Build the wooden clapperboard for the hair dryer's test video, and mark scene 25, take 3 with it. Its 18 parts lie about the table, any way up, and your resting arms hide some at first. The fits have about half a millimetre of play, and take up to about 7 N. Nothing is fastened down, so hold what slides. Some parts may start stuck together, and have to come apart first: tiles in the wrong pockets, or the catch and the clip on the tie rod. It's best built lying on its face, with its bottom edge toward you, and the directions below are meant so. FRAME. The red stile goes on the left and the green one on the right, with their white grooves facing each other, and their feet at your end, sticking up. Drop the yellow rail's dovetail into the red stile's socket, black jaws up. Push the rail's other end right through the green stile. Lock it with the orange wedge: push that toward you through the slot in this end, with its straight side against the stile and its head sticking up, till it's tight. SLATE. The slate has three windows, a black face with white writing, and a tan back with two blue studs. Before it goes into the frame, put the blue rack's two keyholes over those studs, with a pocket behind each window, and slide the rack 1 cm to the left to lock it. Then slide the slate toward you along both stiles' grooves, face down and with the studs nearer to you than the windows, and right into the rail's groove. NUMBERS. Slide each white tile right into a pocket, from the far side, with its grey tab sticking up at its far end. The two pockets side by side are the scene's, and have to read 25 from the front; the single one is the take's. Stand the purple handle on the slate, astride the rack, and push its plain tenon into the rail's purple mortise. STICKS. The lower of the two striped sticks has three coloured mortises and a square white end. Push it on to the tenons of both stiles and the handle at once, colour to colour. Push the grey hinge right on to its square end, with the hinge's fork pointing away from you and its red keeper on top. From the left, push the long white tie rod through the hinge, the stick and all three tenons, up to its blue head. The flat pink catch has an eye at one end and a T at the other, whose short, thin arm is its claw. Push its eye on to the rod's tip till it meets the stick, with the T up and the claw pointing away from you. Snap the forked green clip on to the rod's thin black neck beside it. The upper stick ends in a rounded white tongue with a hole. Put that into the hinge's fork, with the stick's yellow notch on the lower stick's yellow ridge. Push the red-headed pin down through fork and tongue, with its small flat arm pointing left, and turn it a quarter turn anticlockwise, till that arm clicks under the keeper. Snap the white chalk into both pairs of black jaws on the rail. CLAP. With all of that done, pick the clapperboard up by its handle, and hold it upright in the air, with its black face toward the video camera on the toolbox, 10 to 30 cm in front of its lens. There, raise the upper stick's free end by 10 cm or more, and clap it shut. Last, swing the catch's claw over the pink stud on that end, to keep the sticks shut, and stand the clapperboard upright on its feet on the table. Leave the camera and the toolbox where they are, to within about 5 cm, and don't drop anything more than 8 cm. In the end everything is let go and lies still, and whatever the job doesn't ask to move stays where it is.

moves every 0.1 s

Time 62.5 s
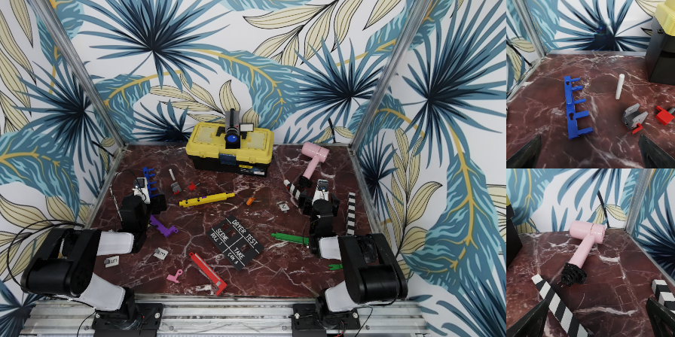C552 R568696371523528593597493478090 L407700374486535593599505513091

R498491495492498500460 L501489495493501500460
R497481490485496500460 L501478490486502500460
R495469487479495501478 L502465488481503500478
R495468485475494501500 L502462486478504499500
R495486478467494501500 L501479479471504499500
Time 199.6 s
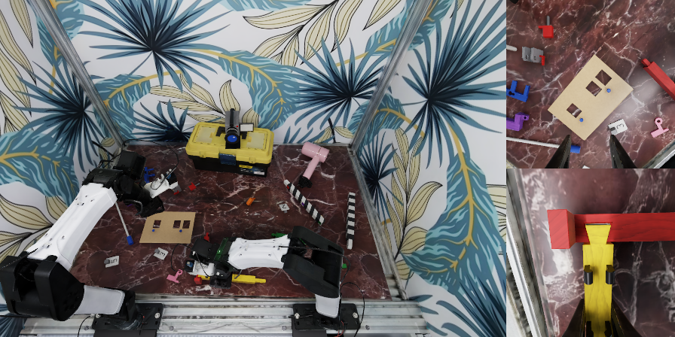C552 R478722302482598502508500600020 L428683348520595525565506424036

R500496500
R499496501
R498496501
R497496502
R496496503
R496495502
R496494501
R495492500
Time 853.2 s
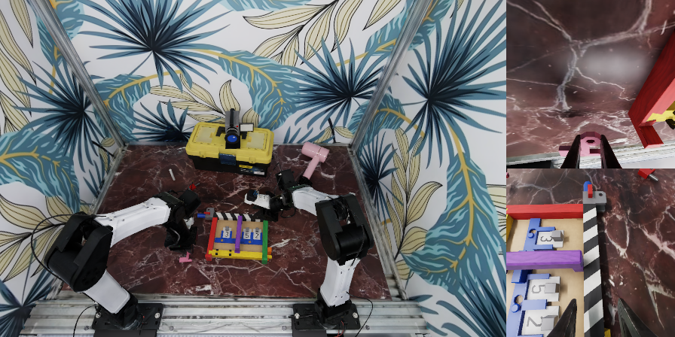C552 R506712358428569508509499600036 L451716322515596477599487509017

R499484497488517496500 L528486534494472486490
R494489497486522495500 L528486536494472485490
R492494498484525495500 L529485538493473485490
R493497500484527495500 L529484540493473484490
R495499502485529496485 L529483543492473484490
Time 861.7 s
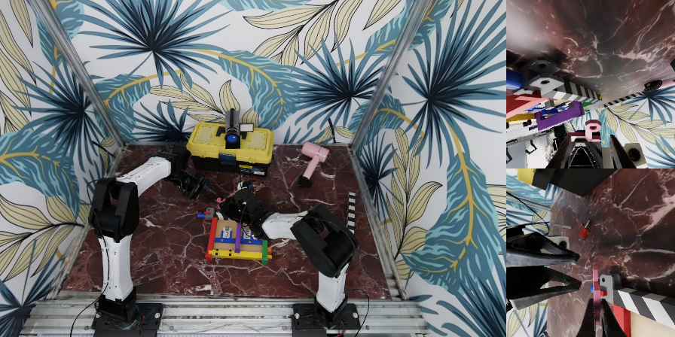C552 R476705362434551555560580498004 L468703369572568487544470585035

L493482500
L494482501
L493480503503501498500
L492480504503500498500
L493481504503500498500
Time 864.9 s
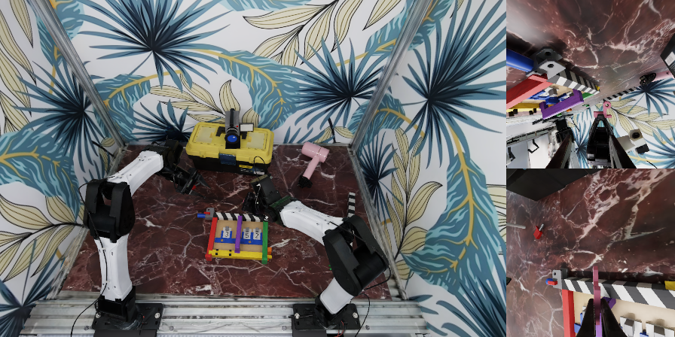C552 R501703360458578546585552490004 L464696370573567487544468584035

R536503496492499483497
R540502495491499482497
R543503492489497481497
R534501494491498484497
R538503492489497483497
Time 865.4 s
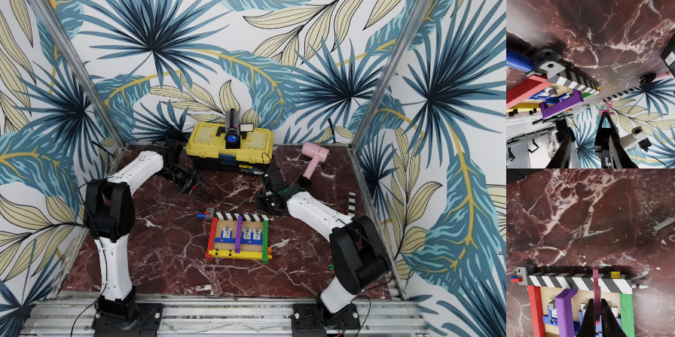C552 R515703359472589536593534487004 L464696370573567487544468584035

R541507489486496482497
R547512486483494480497
R550516485480494479497
R548523481477493479497
R542523480477492481497
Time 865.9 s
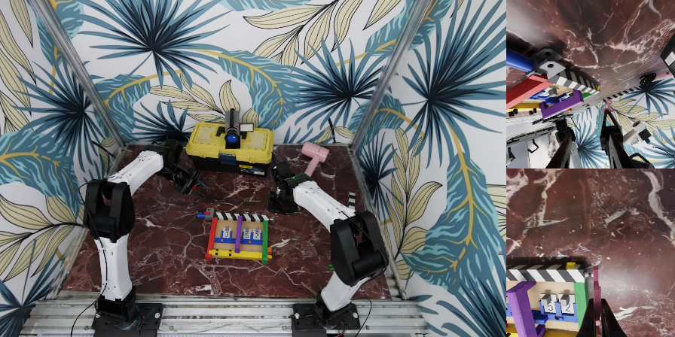C552 R529705356488598519599514490004 L464696370573567487544468584035

R534519482481493485497
R520518485485495488497
R508518489488496491497
R502518492490497492497
R498516495492499494497
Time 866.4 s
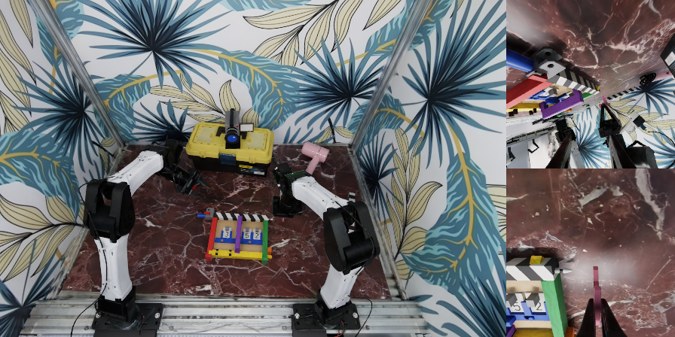C552 R534711353497600505600503494004 L464696370573567487544468584035

R496511496494499495497
R495509497496500496497
R495508498496501497497
R495509498496502497497
R495511499497502497497
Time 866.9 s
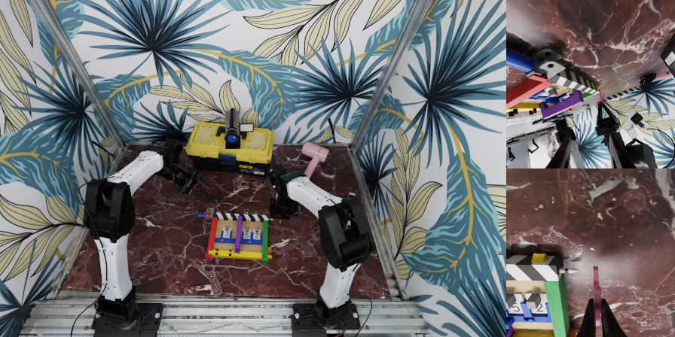C552 R532713352498600503600502497004 L464696370573567487544468584035

R497509500497502497497
R498507500497502497497
R501506499497503497497
R501506499497503497497
R501505500497503497497
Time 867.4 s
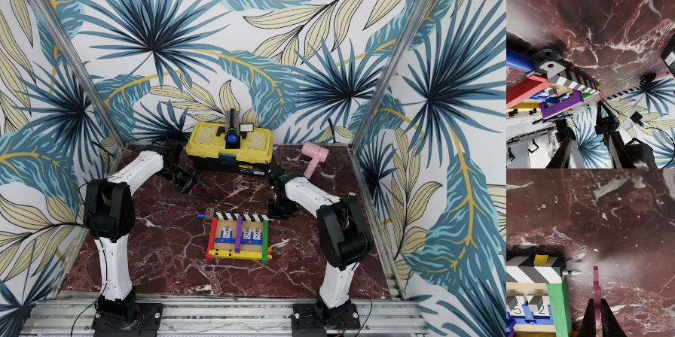C552 R531714352498600503600502497004 L464696370573567487544468584035

R501505499497502497497
R502505498497502497497
R502503497498501498497
R502501497
R501500499
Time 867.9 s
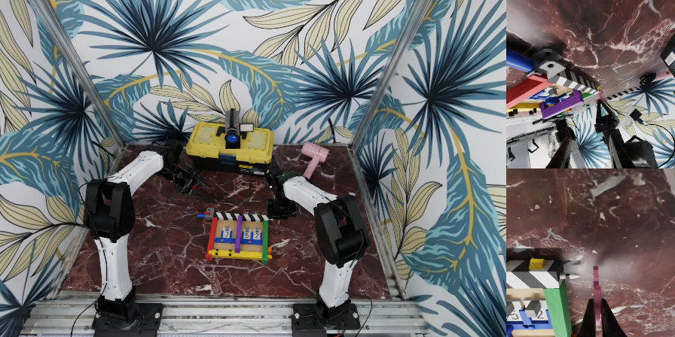C552 R531715352500600501600500495004 L464696370573567487544468584035

hold
hold
hold
L499502498505506502500
L499504497511511504500
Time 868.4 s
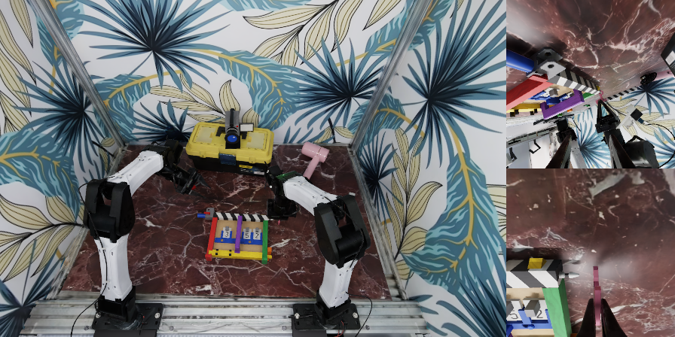C552 R531715352501600501600499495004 L463696370572568487546466582035

L498505496515516505500
L498506495518519506500
L497505495519521507500
L498504494520522507500
L499503494520523507500
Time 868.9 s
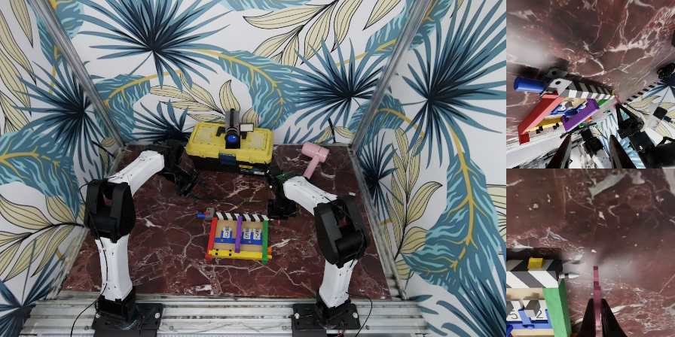C552 R531715352501600501600499495004 L461699369565575486564456563035

L498502494520524506500
L497501495520524506500
L497500495520525506500
L498499495520525506500
L498498495519526506500
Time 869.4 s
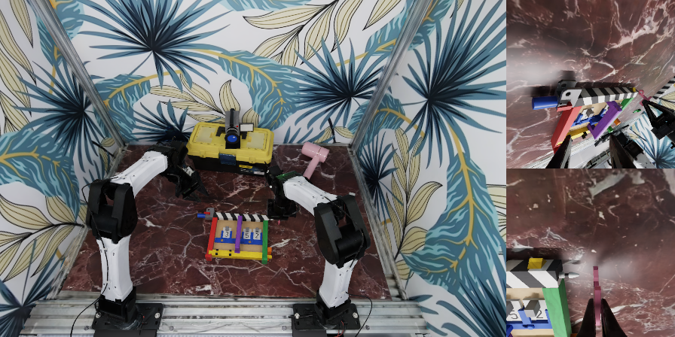C552 R531715352501600501600499495004 L460702367556582485581451533035

L498497495519526506500
L497496495519526506500
L497495496519526506500
L497494496519526506500
L497495495518527506500
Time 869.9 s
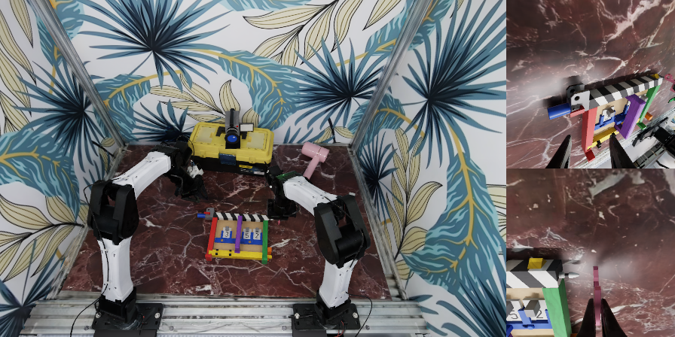C552 R531715352501600501600499495004 L459703366546588486589454498035

L497496495517527506500
L497497494516528506500
L496498494515528506500
L496498493515528506500
L496498493514528506500
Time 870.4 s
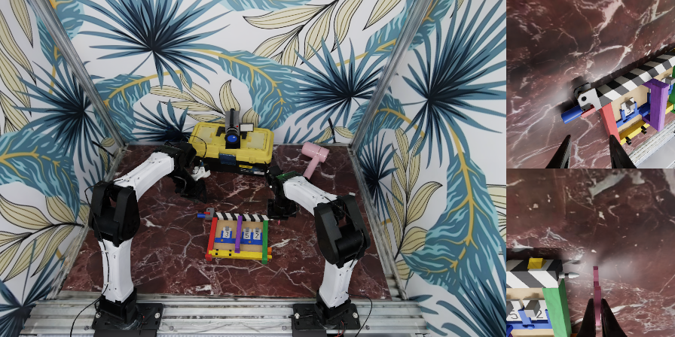C552 R531715352501600501600499495004 L458705365536592487585462463035

L496498493514528506500
L496498493513528506500
L496499493513529507500
L496499493512529507500
L496499493512529507500
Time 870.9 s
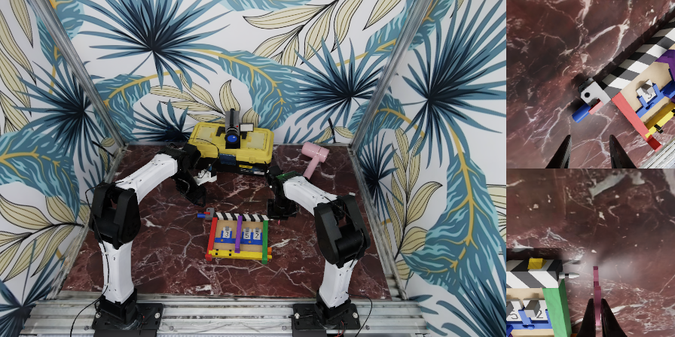C552 R531715352501600501600500495004 L457706363525596489570474433035

L496499493511529506500
L495499494511529506500
L496499495511529506500
L497499496510529506500
L497499496510529506500
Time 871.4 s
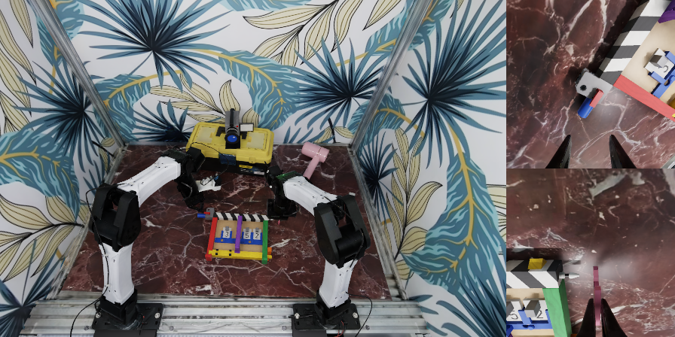C552 R531715352501600501600500495004 L455707361515598490545485412035

L497499497510529506500
L497499496509530507500
L497498497509530507500
L498499497509530507500
L497505497508526506500
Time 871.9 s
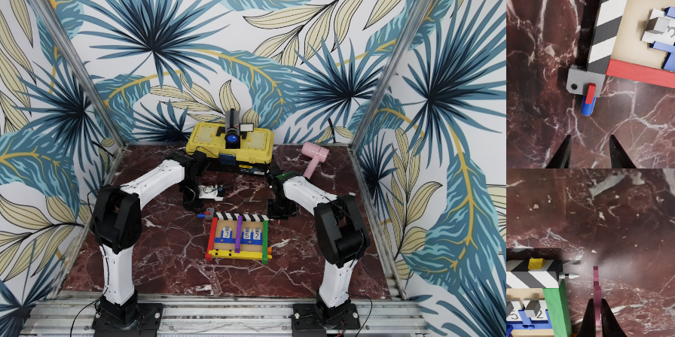C552 R531715352501600501600500495004 L454709359504600494513493401035

L498509498507521505500
L499510500506516503500
L500509502505511501500
L502508502505507500500
L502508501504504500500
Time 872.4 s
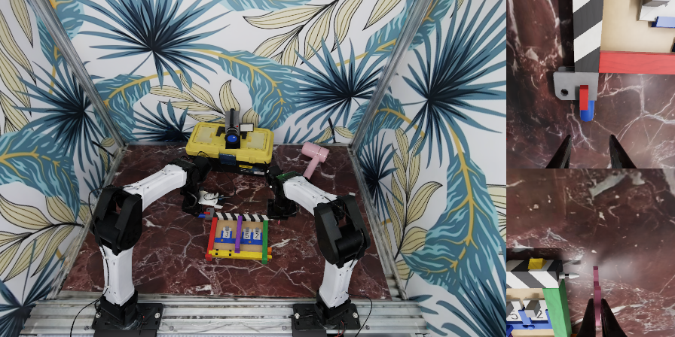C552 R531715352501600501600500495004 L453713359500600496498496400035

L502508500503502500500
L503508501503502500500
L503509500503502500500
L503508499
L502506498
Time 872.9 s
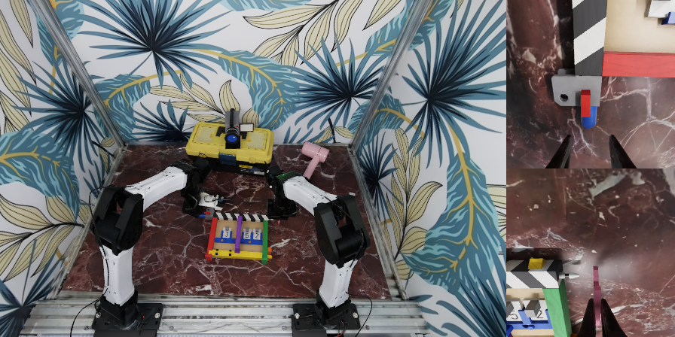C552 R531715352501600501600500495004 L453716359500600498497498400035

L503504499
L502504498
L502503497
L502503497
L502502497
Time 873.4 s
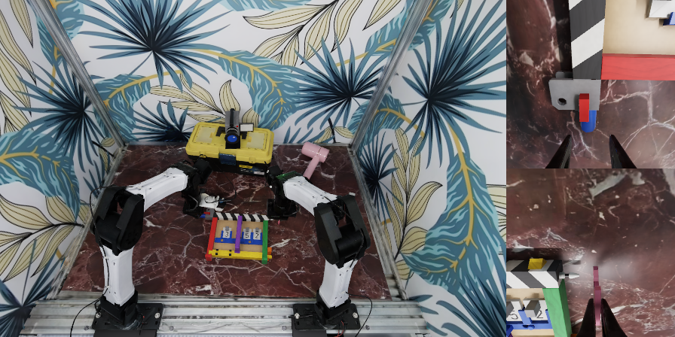C552 R531715352501600501600500495004 L453717359500600499496499400035

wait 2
L500498501
L500498501
L500498501
L500498500
L500498500
L500498500
L500498500
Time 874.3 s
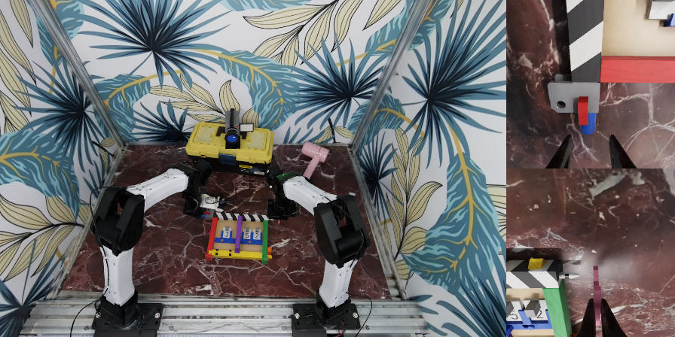C552 R531715352501600501600500495004 L454717359500600500496500400035

hold
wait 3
L500506500
L500511500
L500514501
L500512502
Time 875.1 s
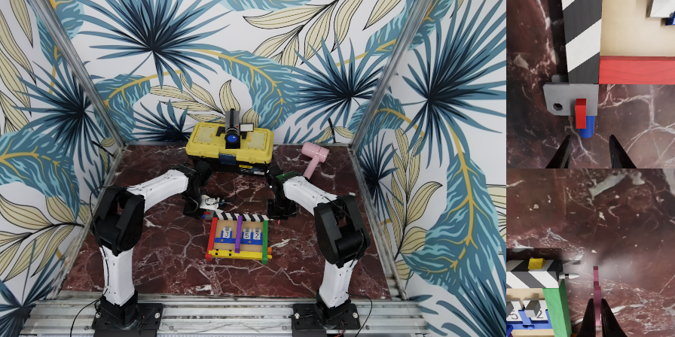C552 R531715352501600501600500495004 L454718359500600500496500400035

L500512502
L500514502
L499517501
L500518501499501501500
L499520501
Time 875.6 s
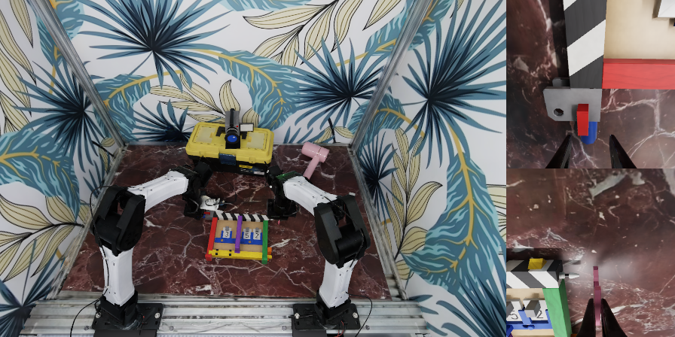C552 R531715352501600501600500495004 L454720359501600501495501400035

L499518500
L498517500
L499516499497500502500
L498516498497500502500
L498515498497500502500
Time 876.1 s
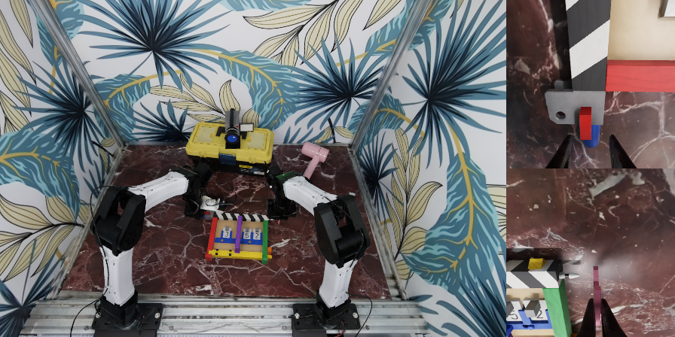C552 R531715352501600501600500495004 L454721360501600502495502400035

L498515498497500502500
L498513498497500502500
L498508498
L499502500
hold
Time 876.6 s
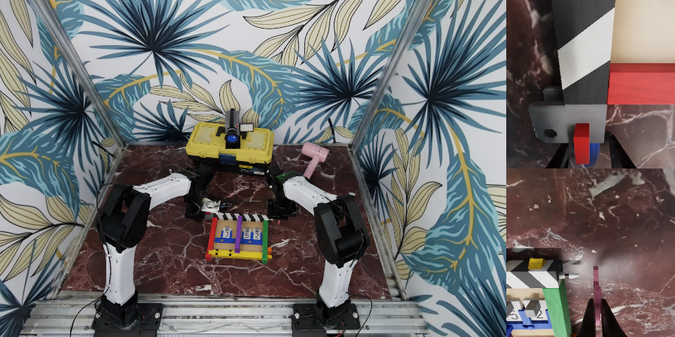C552 R531715352501600501600500495004 L454724359499600500495500400035

L501499500500500500473
L501499500500500500473
L500499500500500500486
L500499500500500500492
L500499500500500500492
L500499500500500500492
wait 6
R498501499
R495502499
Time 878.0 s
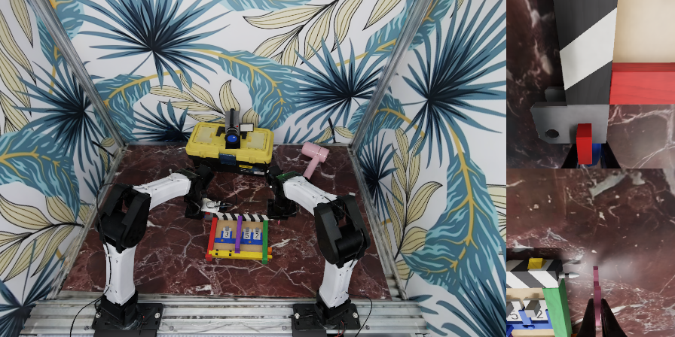C552 R531715352501600501600500495004 L454724359499600500495500400016

R494502499
R493503499
R492503500
R493502501
R495501502
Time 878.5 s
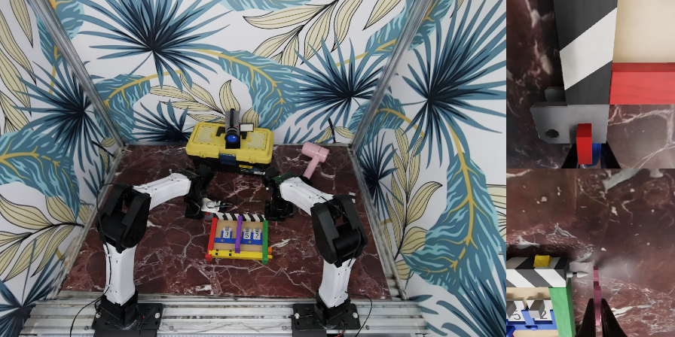C552 R529716351501600500600499497004 L454724359499600500495500400016

R497499503
R498498503
R498498503
R499498503
R499499502
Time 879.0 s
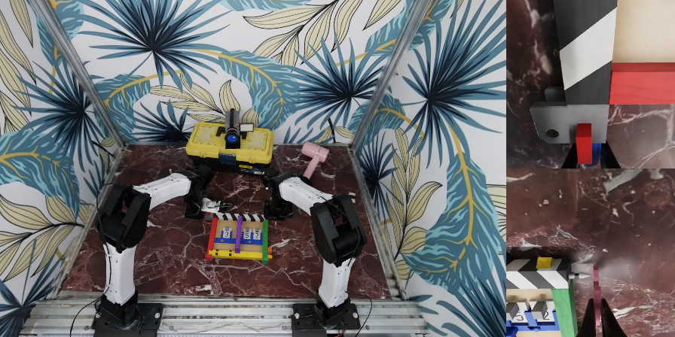C552 R528716351501600501600500495004 L454724359499600500495500400016

hold
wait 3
R498500500
R497500500
R495500500
R495499500
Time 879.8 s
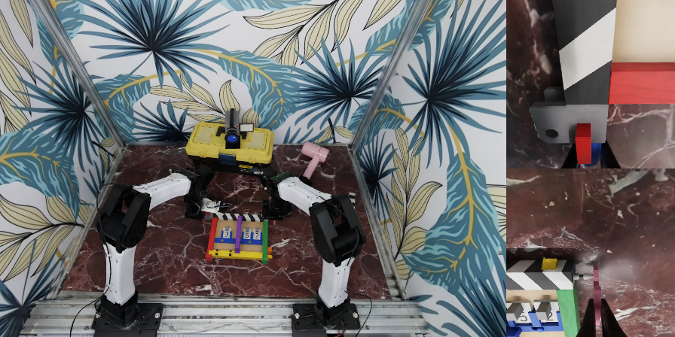C552 R527716352500600501600500495004 L454724359499600500495500400016

R495499500
R496499500
R496500499
R496500499
R497500500
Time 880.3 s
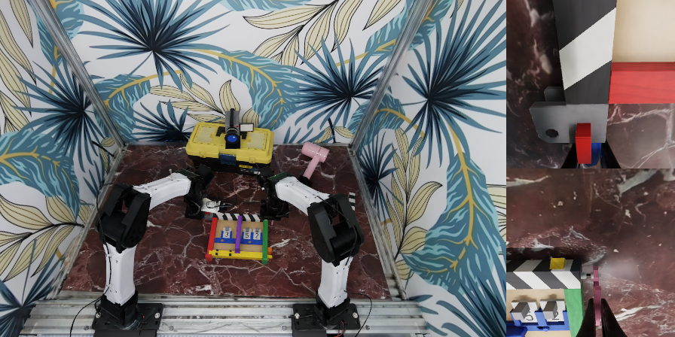C552 R525716352501600501600499495004 L453724359499600500495500400016

hold
hold
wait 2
R497500500500500499497 L502499500
R496499500500500498497 L503500500
R495499500500500496497 L503500501
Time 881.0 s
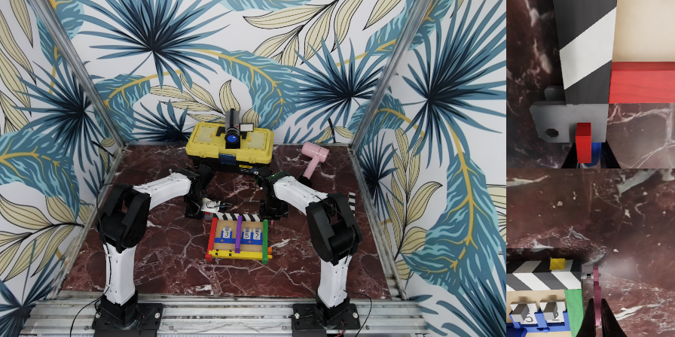C552 R525716352503600501600497495004 L453724359499600500495500400016

R495499501500500496497 L504500501
R496498501501500495497 L505500501
R500498500500501494497 L506500501
R500497500500502495497 L507501501
R499497500500501497497 L506501501
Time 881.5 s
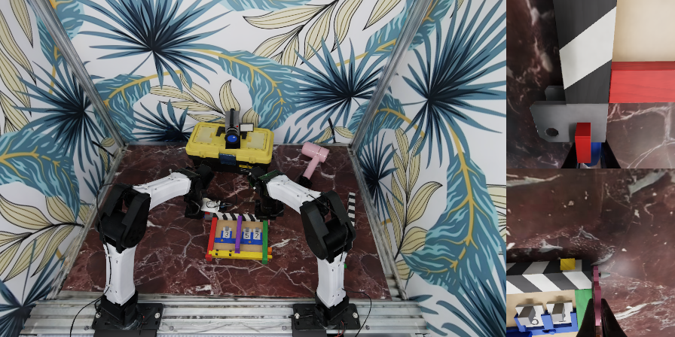C552 R522716352508600501600492495004 L453724359498600500495500400016

R499499500 L506502501
R499500500 L507502501
R498502500 L507502501
R497504500 L506502501
R498504500501500502497 L506502501
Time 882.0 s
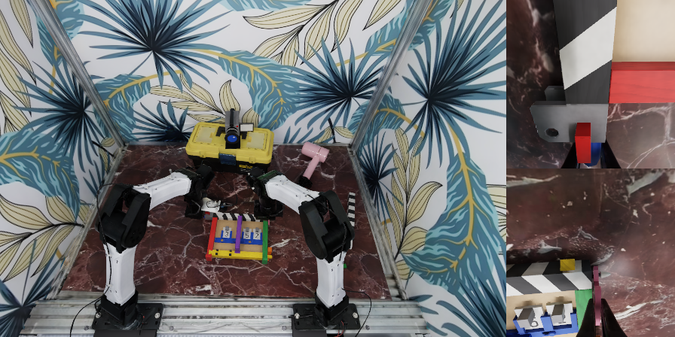C552 R522716352510600501599490495004 L453723359498600500494500400016

R498503500501500504497 L506502500
R498503500500500505497 L505502500
R499503499500500507497 L505502499
R499503499500500508497 L505502499
R499503499500500510497 L504502500
R498503499500499508497 L504502500
R498503499500499507497 L504502500
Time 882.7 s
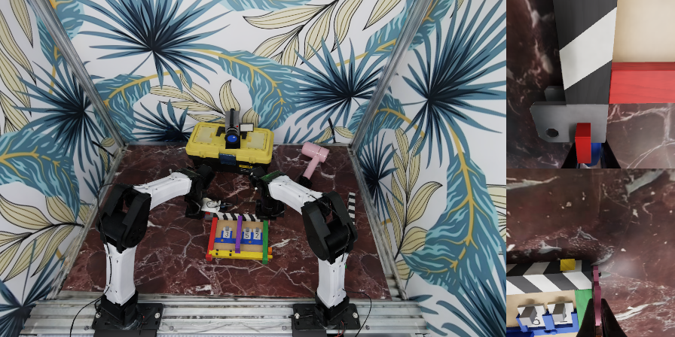C552 R522716352506600501600494493004 L454724359498600499495499400016

R497503499500499505497 L503501500
R497503499500499505497 L503501500
R497503499500499504497 L503501500
R497503499500499503497 L503500500
R497502499 L503500500
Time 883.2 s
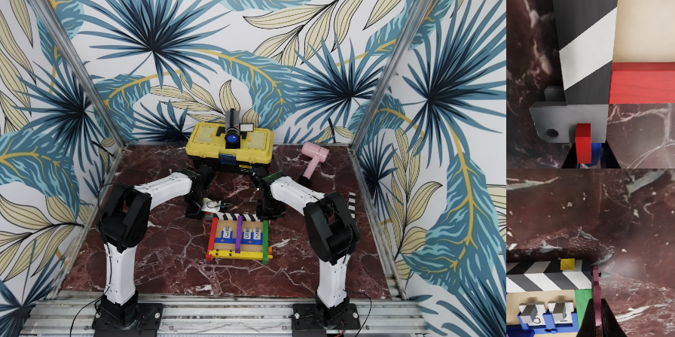C552 R522716352503600502600497494004 L454724359498600499495499400016

R497502499 L503500500
R497502499 L503500500
R497503499 L503500500
R497502499 L503500500
R497503499 L503500501
R497503499 L503500500
R498501499499500500497 L504500501
R500500499499500498497 L505500501
R501499499499500496497 L506500501
R503498500499500493497 L507500501501500498490
R500497500499500494497 L506500501
R497497500499500495497 L502499501
